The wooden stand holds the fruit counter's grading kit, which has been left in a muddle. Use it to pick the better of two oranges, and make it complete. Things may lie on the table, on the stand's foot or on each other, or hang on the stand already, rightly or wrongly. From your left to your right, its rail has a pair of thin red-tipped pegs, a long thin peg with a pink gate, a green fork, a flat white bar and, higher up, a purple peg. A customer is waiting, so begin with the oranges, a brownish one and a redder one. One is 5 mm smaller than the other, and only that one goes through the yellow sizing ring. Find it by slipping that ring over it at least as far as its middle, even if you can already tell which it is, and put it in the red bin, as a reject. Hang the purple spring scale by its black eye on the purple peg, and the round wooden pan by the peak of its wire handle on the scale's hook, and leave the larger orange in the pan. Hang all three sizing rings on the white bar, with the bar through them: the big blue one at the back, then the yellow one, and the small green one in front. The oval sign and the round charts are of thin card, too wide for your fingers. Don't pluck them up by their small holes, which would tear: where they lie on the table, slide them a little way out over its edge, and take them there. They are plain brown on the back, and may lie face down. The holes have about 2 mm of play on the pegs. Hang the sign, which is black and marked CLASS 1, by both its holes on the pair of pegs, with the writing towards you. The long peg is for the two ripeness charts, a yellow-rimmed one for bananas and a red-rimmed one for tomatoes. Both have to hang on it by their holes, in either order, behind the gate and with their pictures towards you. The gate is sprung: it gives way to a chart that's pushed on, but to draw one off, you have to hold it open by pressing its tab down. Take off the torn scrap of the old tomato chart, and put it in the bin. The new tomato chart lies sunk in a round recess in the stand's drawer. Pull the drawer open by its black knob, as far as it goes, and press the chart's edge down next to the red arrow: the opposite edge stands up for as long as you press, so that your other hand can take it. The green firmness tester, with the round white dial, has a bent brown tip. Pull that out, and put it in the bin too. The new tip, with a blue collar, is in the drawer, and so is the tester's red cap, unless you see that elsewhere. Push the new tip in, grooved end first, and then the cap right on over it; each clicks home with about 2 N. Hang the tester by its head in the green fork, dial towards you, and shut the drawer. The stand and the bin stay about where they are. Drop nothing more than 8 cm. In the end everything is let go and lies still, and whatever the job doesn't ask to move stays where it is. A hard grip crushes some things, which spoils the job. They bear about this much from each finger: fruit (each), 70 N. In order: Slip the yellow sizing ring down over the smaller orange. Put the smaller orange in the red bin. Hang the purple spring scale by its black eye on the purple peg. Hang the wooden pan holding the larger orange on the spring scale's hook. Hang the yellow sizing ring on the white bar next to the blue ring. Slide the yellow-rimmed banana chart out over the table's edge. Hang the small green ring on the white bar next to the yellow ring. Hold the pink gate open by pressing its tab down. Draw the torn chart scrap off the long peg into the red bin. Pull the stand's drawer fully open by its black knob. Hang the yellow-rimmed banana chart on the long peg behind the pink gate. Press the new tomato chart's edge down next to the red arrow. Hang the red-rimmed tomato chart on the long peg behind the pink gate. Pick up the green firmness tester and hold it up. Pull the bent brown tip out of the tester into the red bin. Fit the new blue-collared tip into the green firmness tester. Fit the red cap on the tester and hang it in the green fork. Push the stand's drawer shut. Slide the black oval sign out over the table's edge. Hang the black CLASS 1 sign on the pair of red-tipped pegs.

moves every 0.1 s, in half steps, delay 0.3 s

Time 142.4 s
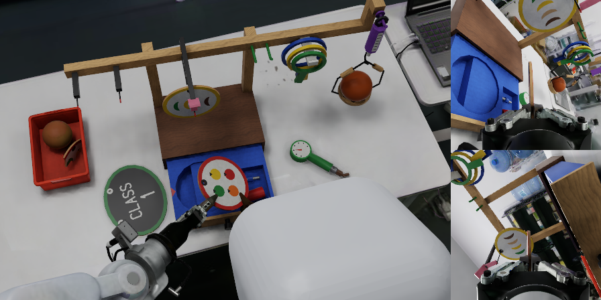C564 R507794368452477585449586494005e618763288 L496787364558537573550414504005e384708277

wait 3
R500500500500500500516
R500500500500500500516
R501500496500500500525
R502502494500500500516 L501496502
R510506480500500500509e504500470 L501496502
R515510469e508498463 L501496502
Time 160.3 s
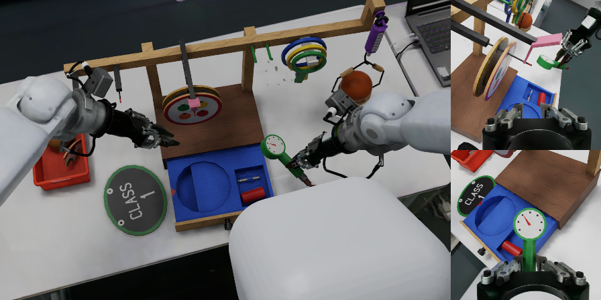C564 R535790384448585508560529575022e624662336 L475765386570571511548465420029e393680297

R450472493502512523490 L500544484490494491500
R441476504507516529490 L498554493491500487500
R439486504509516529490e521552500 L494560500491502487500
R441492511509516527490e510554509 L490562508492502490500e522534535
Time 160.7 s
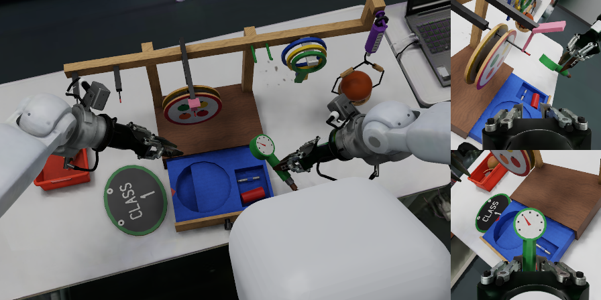C564 R526783380437576512559538571022e629665333 L477770382574567511551457426029e392682296

R438494514509518529490 L493544509496502493500e519522528
R440496515509518529490 L495532505497500497500
R439500510507518527490 L497514503
R439500512507518527490 L499506502
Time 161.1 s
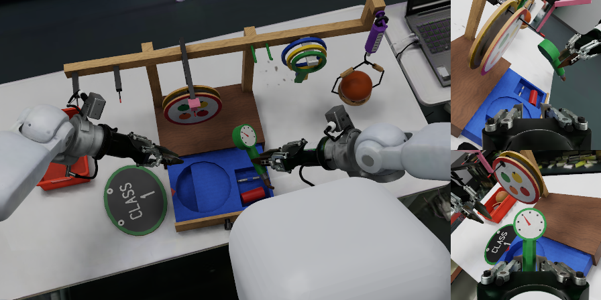C564 R514779384425560526559545567022e631673334 L476779382579561507545449427029e395688301

R437498510507516527490
R441500513507516527490e467572537
R444500514508516525490e471580529
R453500512506514522490
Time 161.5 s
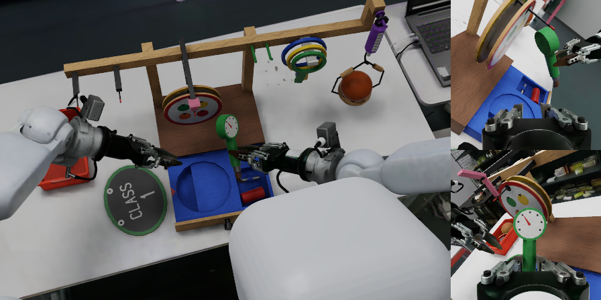C564 R501777388419541541558553562022e626683341 L475782382580560506545448428029e396690302

R460500510505510518490
R469502508505508514490
R475500508505508512490e500562494
R479500507504506509490e511564484
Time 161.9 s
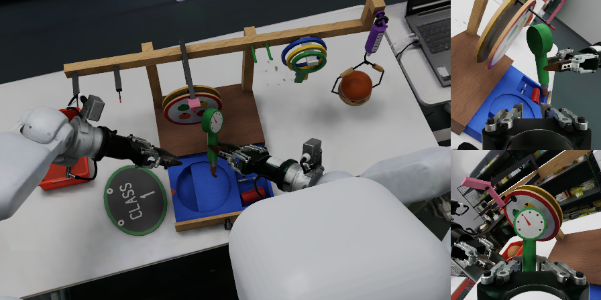C564 R491776391418525551555559559022e619696347 L476782382580560506545448428029e396690302

R489502509500508508490
R491500510502506507490
R486498505502504507490e501540490
R486498505502504507490e507548483
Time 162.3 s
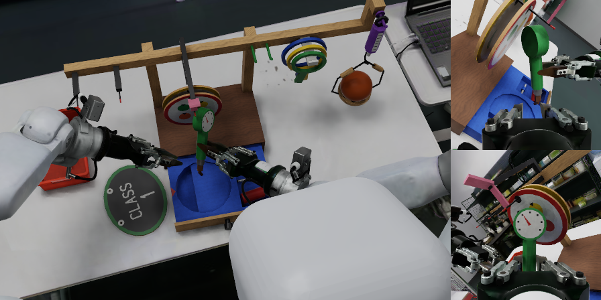C564 R486776392419517556553562558022e617706348 L476782382580560506545448428029e396690303

R492498508502506507490
R498500508
Re504512495
Re506508493
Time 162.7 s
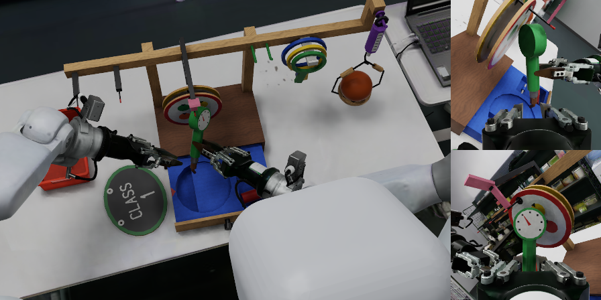C564 R483776393420512559552563557022e617713347 L476782382580560506545448428029e396690303

R503500503
R503502503
R503500503
hold
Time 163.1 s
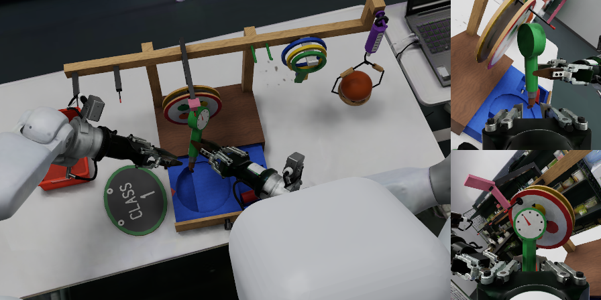C564 R482776393420511559551564557022e617716346 L476782382580560506545448428029e396690303

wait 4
L506504500
L513508499
L521514500
L525516501498500499500
L523514500
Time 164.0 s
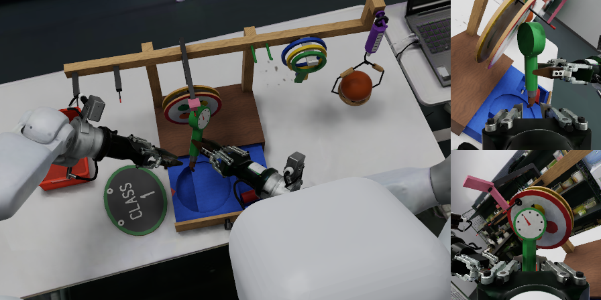C564 R483776393421511560552564557022e617716346 L476783382580560506545448428029e396690303

L516512500
L512510501
L513510499
L513508499
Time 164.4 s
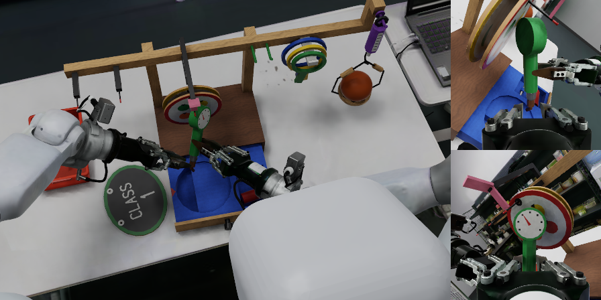C564 R483776393421511560552564557022e617716346 L480786382580560506545447428029e398692305

L513508499
L510506501
L506502500500498500471
L502500501500498500471
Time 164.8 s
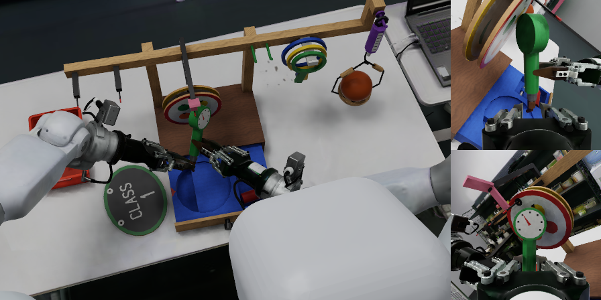C564 R483776393421511560552564557022e617716346 L483788382580560506545447428029e398693306

L500498500500500500481
L498498499500500500488
L498498499500500500488
L500500500500500500488
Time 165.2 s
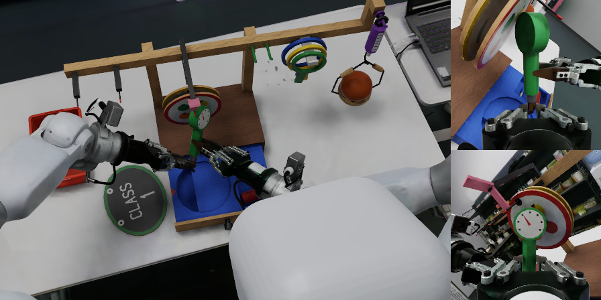C564 R483776393420511560552564557022e617716346 L484788382580560506545447428013e398693306

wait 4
L499502498
L497506495
L497514489
L495522482
L490530475
L489534472498498501490
L478530475496492505490
L466526480498486508490
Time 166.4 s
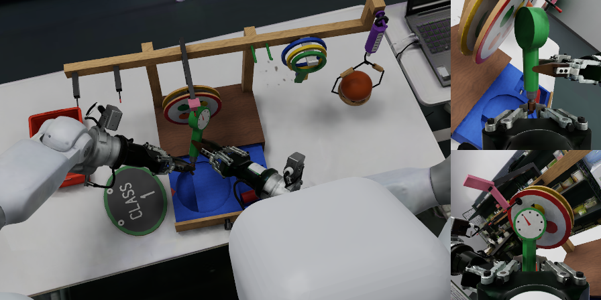C564 R483776393420511559552564557022e617716346 L483790380580559506545447428013e397694304

L453514489495476511490
L445504495494472513490
L440496498496470515490
L440498500496468515490
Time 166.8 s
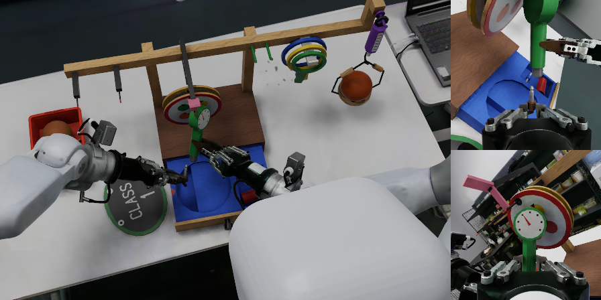C564 R483776393420511560552564557022e617716346 L478796377577563512553448433013e394694299

L442496501496468515490
L440498500493470517490
L440498500494470515490
L439498504496472515490
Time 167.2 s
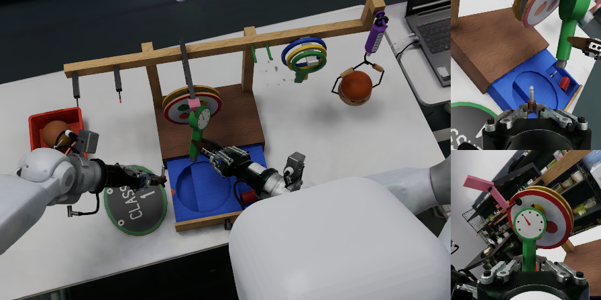C564 R483776393420511560552564557022e617716346 L465797377564572526573453450013e388691289

L440500506496482514490
L444500514497490512490
L440506523499498510490
L439508527499506510490
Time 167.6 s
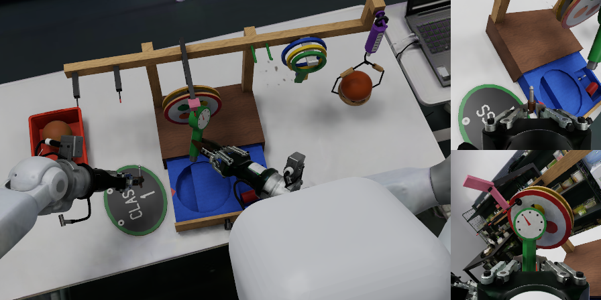C564 R483776393420511560552564557022e617716346 L453798378551579534585459468013e385689282

L436510530499508510490e519474538
L437508533500510508490e521472543
L431510531499512510490
L431512533499510510490
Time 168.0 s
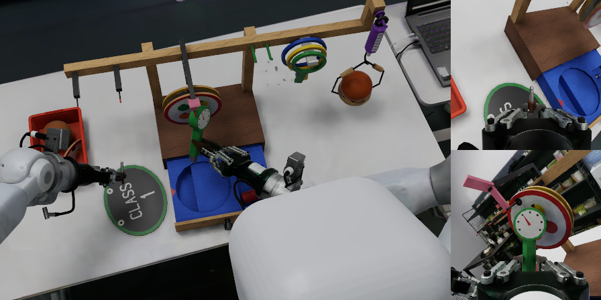C564 R483776393420511560552564557022e617716346 L441799381545583533588465468013e385687283

L435512534500510508490
L438514531500512508490
L434516530499510510490e530496550
L436514530499510510490e534498551
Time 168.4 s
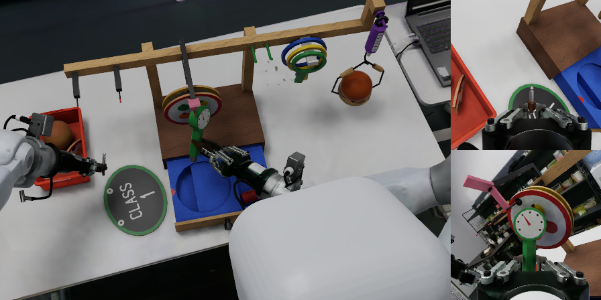C564 R483776393420511560552564557022e617716346 L429800387543586528587470460013e389684291

L432512529499512510490
L431512533499512510490
L439522527499510510490
L446524524500508508490
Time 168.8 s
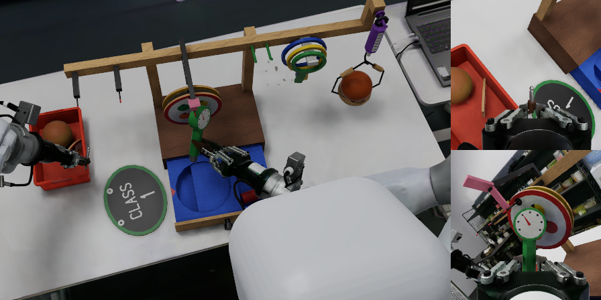C564 R483776393420511560552564557022e617716346 L418802392541588524584474453013e395684300

L460536516498506506490
L472546511
L486552505
L494546500
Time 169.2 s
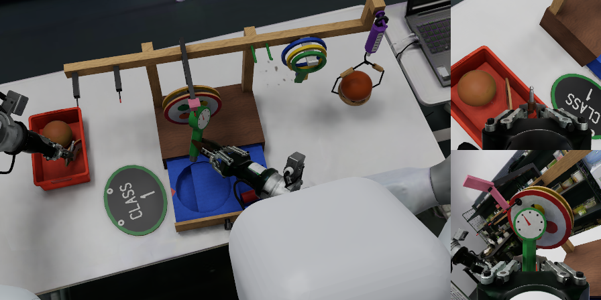C564 R483776393420511560552564557022e617716346 L409805397539590521582477447013e400689307

L500538500
L501522502
L501518502
L501516502
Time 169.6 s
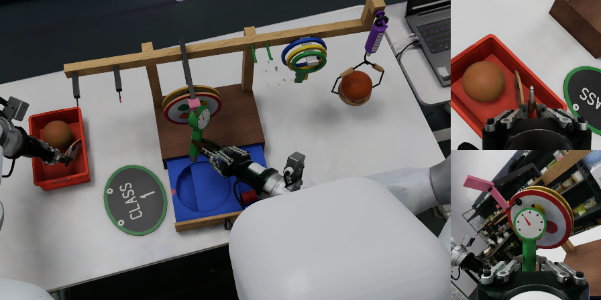C564 R483776393420511560552564557022e617716346 L405815398537591520582478446013e403698311

L502520501
L502518501
L501516502
L501514502
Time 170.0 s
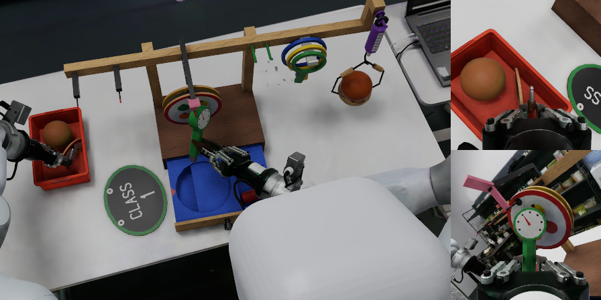C564 R483776393420511560552564557022e617716346 L405819398537591520582478447013e405701312

L501516502
L504510501500502500518
L504504501500502500518
L501500502502500501515
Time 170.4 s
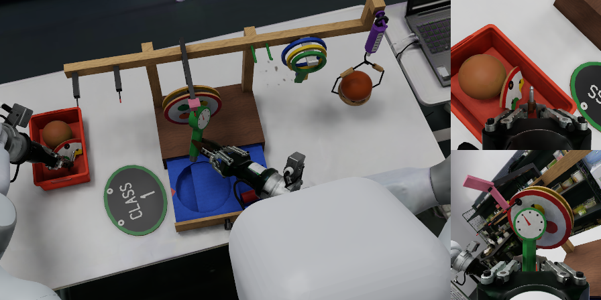C564 R483776393420511560552564557022e617716346 L404822398537591520582478447013e406704313

L499500502502500501505
hold
L499496504
hold
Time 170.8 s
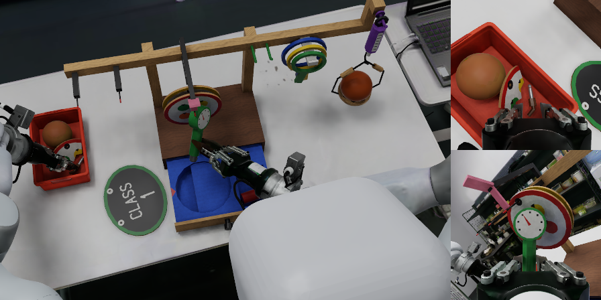C564 R483776393420511560552564557022e617716346 L405823398537591520581478446029e406705313

hold
hold
hold
hold
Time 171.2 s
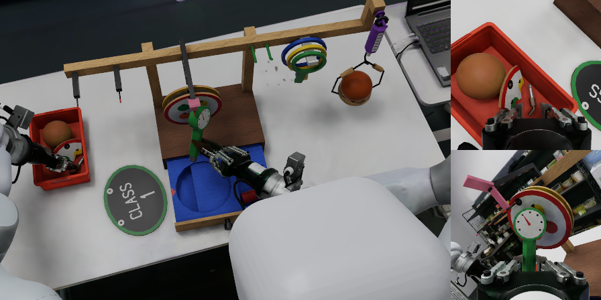C564 R483776393420511560552564557022e617715346 L405823398537591520581478446030e406704313

R506500500499496498490 L500492500
R511500499499494498490 L498482499
R526496497499490498490e543500466 L494460498
R533498493497486497490e553496457 L491444495
R551494497495484495490 L491430495
R554492494494480492490 L493426494
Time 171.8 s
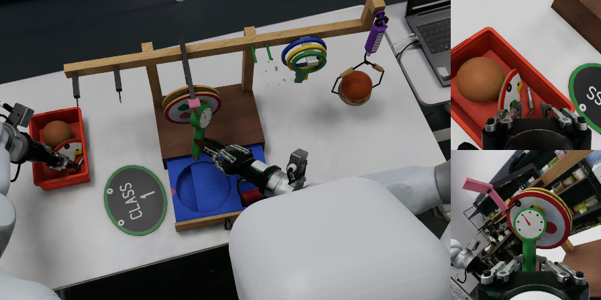C564 R484776393419512557550563559022e620714344 L405820398538590520581478446030e405702312

R539492502497488495490 L495452496
R540494498497486497490 L505464489
R549496487493478494490 L513468477
R570496501494478490490 L524470467504500501500
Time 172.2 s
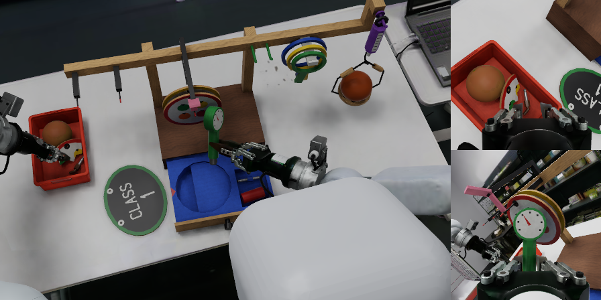C564 R493775392413518546546564562022e630709336 L404807398537590521581479446030e401692309

R566492500496476493490e534480460 L535484462506500502500e460462441
R566492500496478493490e527486464 L550496447504500501500
R566492500494478492490 L555500451504500499500
R565492499494476492490 L557498451504502499500
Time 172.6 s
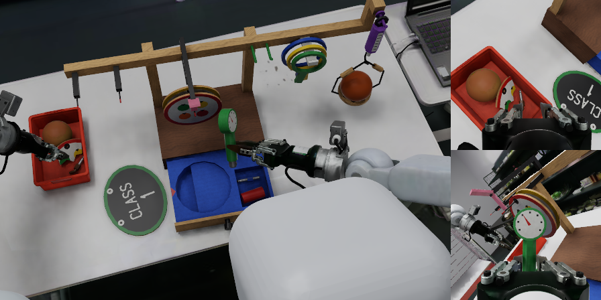C564 R503774388407523530537565566022e637703329 L406801394536591523582481446030e397684302

R565492503496476493490 L553500450506500500500
R566492502496478493490 L553500450506500500500
R566494500494478492490 L555502451504502501500
R565494499494478492490 L558502462504504501500
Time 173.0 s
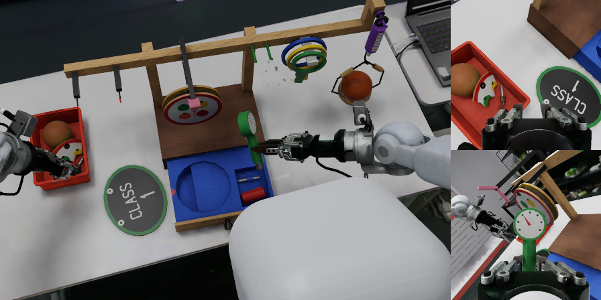C564 R516772386405529511528566569022e640700324 L415801385534590527583485446030e390680292

R562496500496478491490 L560504469502504501500
R550496499496482493490 L561508482501506502500
R539496500495486495490e493506509 L565508491503508505500
R527500499497490497490e496508507 L569510496503510505500e516492531
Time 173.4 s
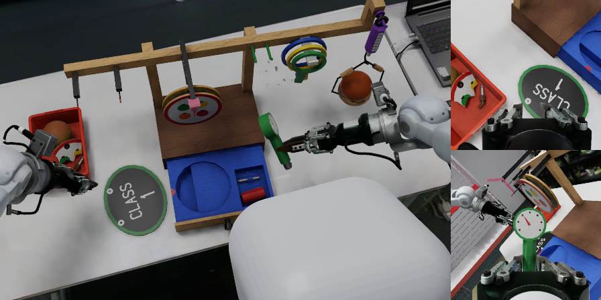C564 R529771384406534493519568571022e641698324 L425802377533590530582488445030e387678285

R514498502498494499490 L572514493499510502500e519492536
R504500499 L566516493499510504500
L563514499501510504500
L570514494501510504500
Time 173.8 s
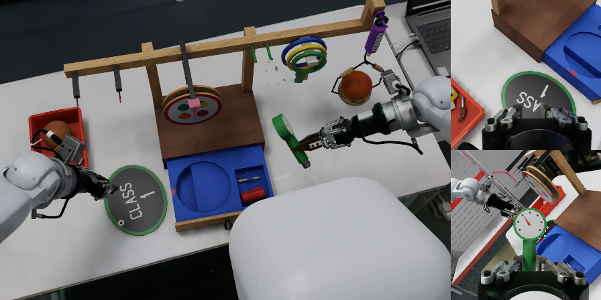C564 R537770384409537483515569571022e640698326 L438803376532590531580492440030e389678287

L568514496501510504500
L570514494501510504500
L568516496501510504500
L568516494501510504500
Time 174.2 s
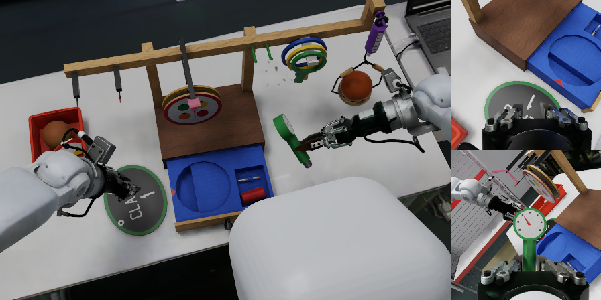C564 R537770384409537482514569571022e639698326 L450805377530590530576496435030e392677294

L566516493501508504500
L568514494501510504495
L568514494501510504495e537500545
L568514496501510504500e541498547
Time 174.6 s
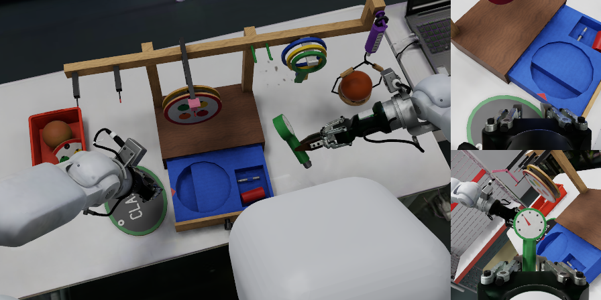C564 R537770384409537482514569571022e639699326 L463807377529591530572500431030e397679302

L566516495501510504500
L563516497501508504500
L566514495501510504500
L567512498501510502500
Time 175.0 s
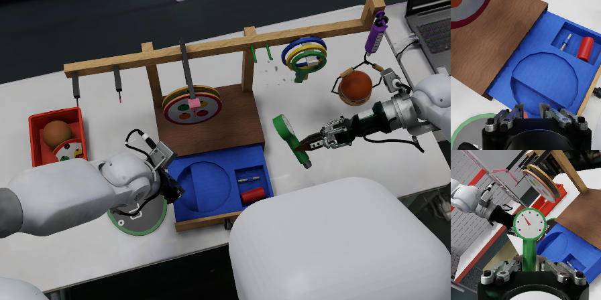C564 R537770384409537482514569571022e639699326 L476809377528591530568503427026e404679311

Re496490505 L566512500501510502500
Re496490505 L563508505500514500500e548498536
L561502511499516496500e545494531
L548494521500516494500
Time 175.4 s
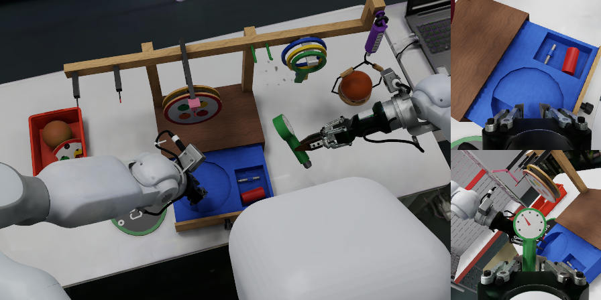C564 R537770384409537482514569571022e639698326 L489811377527592529563506422026e412681318

L539492523500516494500
L533492524500512494500
L528494518499510496500
L521496514499508496500
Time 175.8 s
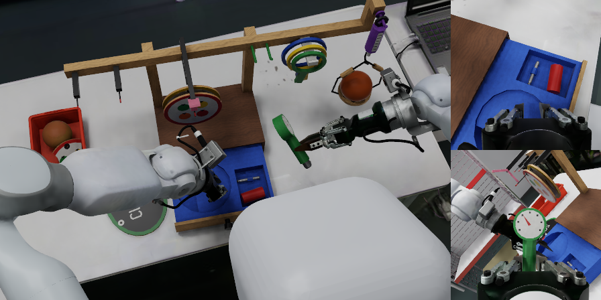C564 R537770384409537482514569571022e639697327 L501811379534591525554503416026e419681323

L520498510499506496500
L514500508499506498500
L515500504499506498500e499514502
L515498506501504496500e496516501
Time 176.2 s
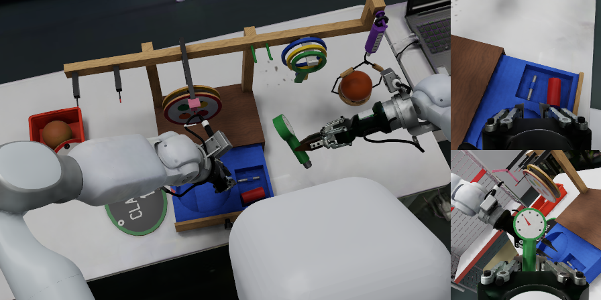C564 R537770384409537482514569571022e639697327 L506810382539590522548501412026e422681325

L514500504499504496500
L512500503
L507502504
L504502499
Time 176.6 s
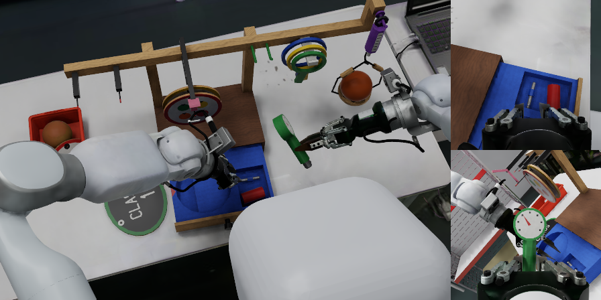C564 R537770384409537482514569571022e639697327 L509809384541589521544500410026e423683326

L501504498
L501504498
L501504496
L501504496
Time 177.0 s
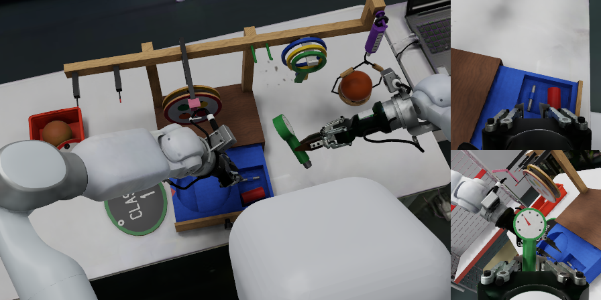C564 R537770384409537482514569571022e639697327 L510809385542588520543500410026e424683326

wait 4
L504504501
L508510502
L513522506
L516530509
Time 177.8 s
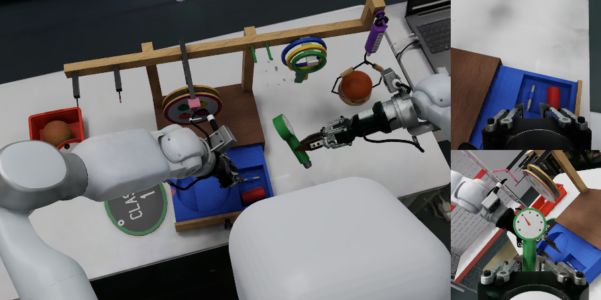C564 R537770384409537482514569571022e639697327 L510809384542588520543500410026e424684327

L518532509500502500500e509542507
L514528508e503542503
L513522506
L509516507
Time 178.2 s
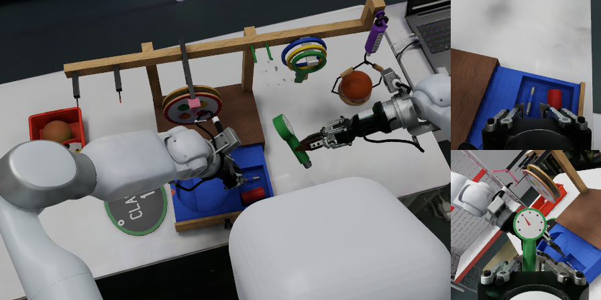C564 R537770384409537482514569571022e639697327 L513814385542589520543500410026e426687328

L507514504
L507512504
L507514504e498524499
L507514506e497526497
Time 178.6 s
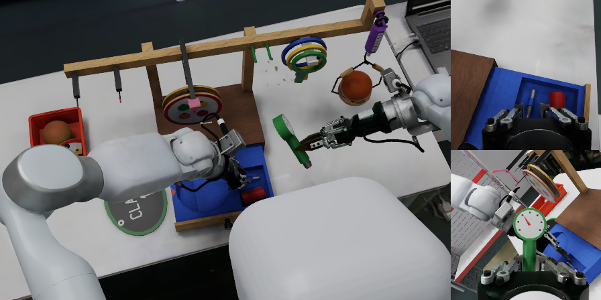C564 R537770384409537482514569571022e639697327 L515818386542589519542499409026e428693329

L505514504
L501506502
L501502502500500500475
L500500500500500500475
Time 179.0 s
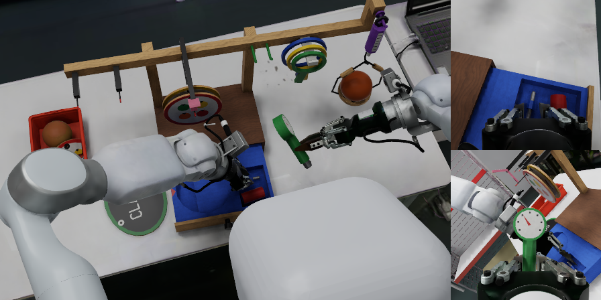C564 R537770384409537482514569571022e639697327 L517821387542589519542500409026e428697329

L500500500500500500485
L500500500500500500486
L500500500500500500486
L500500500500500500486
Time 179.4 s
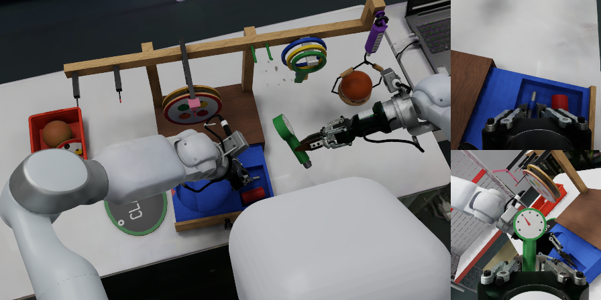C564 R537770384409537482514569571022e639697327 L517821387542589519542499409015e428697329

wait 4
L500500500500500500514
L500500500500500500508
L500500500500500500506
hold
hold
hold
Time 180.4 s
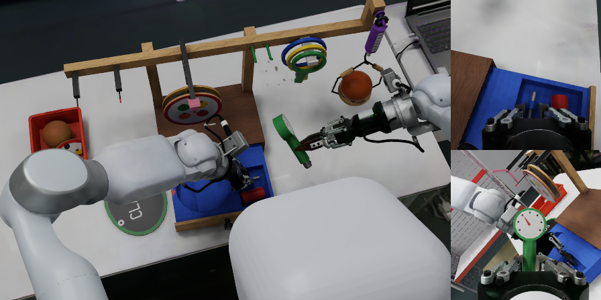C564 R537770384409537482514569571022e639697327 L517821387542589519542499409023e428697329

L500500500501502498500
L500500500501506496500
L498500501501510496500
L493502502504514495500
L493500502504520493500e486516492
L491502502502522492500e484522491
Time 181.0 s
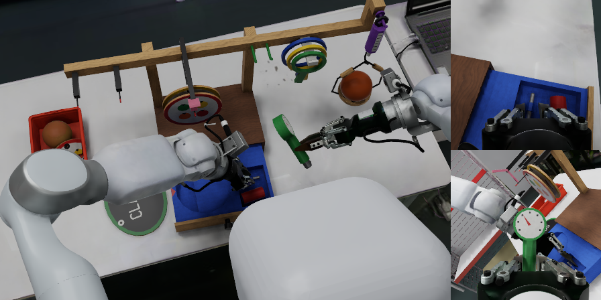C564 R537770384409537482514569571022e639697327 L518821387544588518539499408023e428698329

L496500505502512494478
L498500506501502498478
L500498500500500500487
L500500500500500500488
